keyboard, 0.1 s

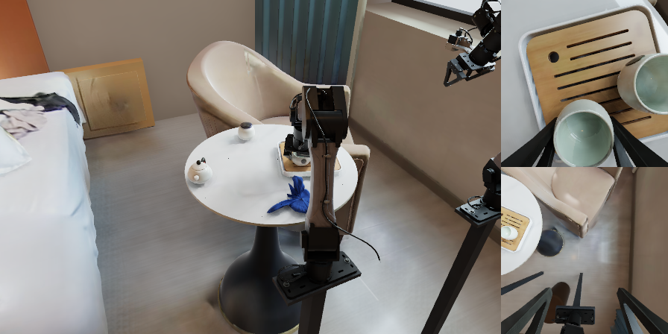R 654 459 1121, -19 89 42, 90 -1 43, 92. L 170 715 1063, 8 91 41, 98 1 -20, 67. Camera 761, 0 58 82, 100 1 0

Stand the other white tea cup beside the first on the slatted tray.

L> x6
